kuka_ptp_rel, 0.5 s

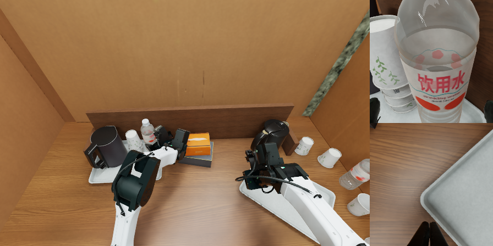R joints 5 70 52 -49 0 -3, 276 -226 150, 40 3 -92, 14 -99 2, 0. L joints -25 127 82 -3 -67 -42, 509 187 117, 62 72 -30, 74 -66 -7, 87. Camera -43 31 820, 69 0 -73, -2 -100 -2

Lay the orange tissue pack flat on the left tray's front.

R: PTP_REL {A1 -5.64, A2 10.37, A3 5.16, A4 10.20, A5 -12.55, A6 -21.38}
L: PTP_REL {A1 3.07, A2 -12.33, A3 -13.24, A4 8.44, A5 21.87, A6 6.62}
L: GRIP(88.0)
